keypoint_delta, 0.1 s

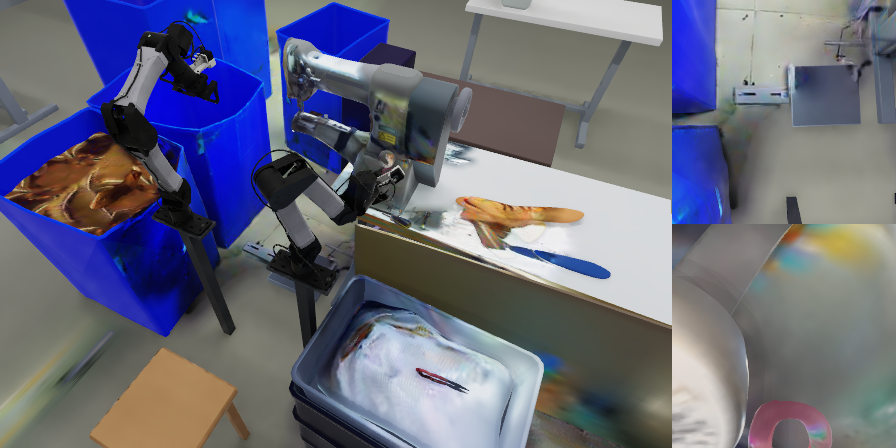R 143 866 977, 45 13 88, 59 70 -40, 24. L -423 715 1185, 24 88 41, 88 -2 -47, 92. Camera 1021, 0 75 66, 100 0 0

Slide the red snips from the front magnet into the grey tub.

R496501491504508497496499502 L500500500
